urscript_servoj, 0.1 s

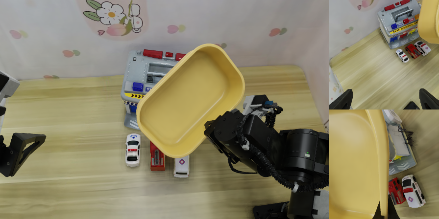R joints 60 55 42 -35 28 97, 203 -117 186, 71 28 -65, -44 -54 -71, 2. L joints 5 55 81 -82 29 39, 190 247 325, 53 -44 -72, -66 -75 -4, 94. Camera -47 25 752, 48 -7 -88, -14 -99 0
servoj([1.0445, 0.9532, 0.7345, -0.6085, 0.4817, 1.6932]) # right
rq_move(248) # right
servoj([0.0931, 0.9535, 1.4144, -1.4372, 0.5062, 0.6758]) # left
rq_move(1) # left

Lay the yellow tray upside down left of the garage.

servoj([1.0832, 1.0207, 0.6634, -0.2041, 0.5243, 1.5423]) # right
rq_move(255) # right
servoj([0.0898, 0.9548, 1.4082, -1.4282, 0.5225, 0.6703]) # left
rq_move(0) # left
